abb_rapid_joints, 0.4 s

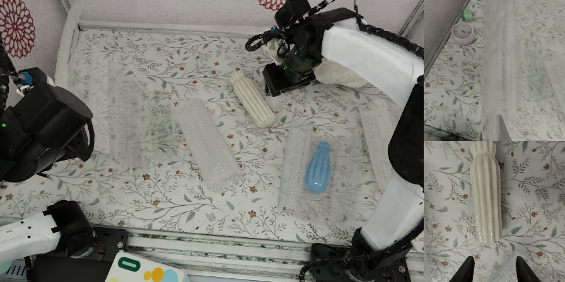R joints 24 106 90 -56 -2 0, 379 -120 147, 28 15 -95, 44 -90 -1, 45. L joints -46 39 57 -84 -36 -57, 151 290 242, 67 17 -73, 30 -95 5, 5. Camera -121 3 692, 52 4 -85, 8 -100 0
T_ROB_R: MoveAbsJ [24.3,106.4,89.9,-55.8,-1.7,-0.3], vmax, fine, tool0;
T_ROB_R: g_MoveTo 44.9;
T_ROB_L: MoveAbsJ [-46.3,39.1,57.0,-83.7,-36.2,-57.1], vmax, fine, tool0;
T_ROB_L: g_MoveTo 4.7;

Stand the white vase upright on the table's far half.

T_ROB_R: MoveAbsJ [25.7,115.3,101.1,-59.1,-0.8,-1.3], vmax, fine, tool0;
T_ROB_R: g_MoveTo 45.1;
T_ROB_L: g_MoveTo 0.0;
